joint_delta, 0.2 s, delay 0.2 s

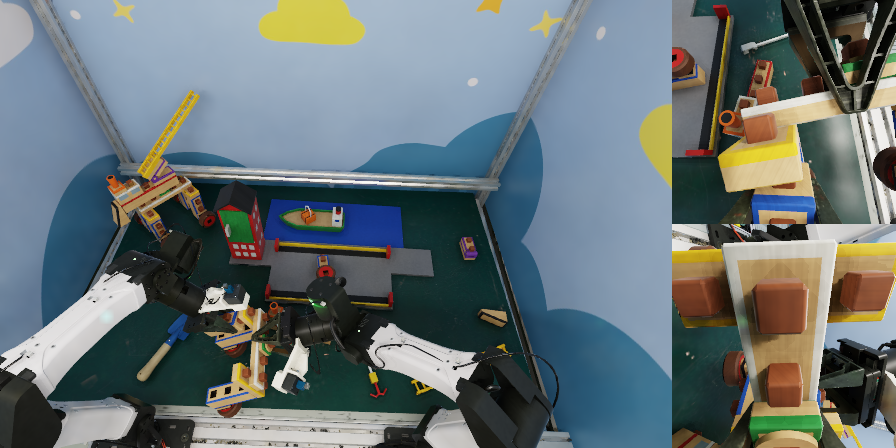R joints 51 79 43 8 -42 -104, 155 59 176, -10 92 -37, 7 38 92, 31. L joints -19 75 60 -63 41 70, 197 124 164, -7 -67 -74, -100 6 3, 31. Camera -115 -76 901, 62 -1 -78, 3 -100 3

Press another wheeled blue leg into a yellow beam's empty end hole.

R498502504495497498469 L517499476528513523469
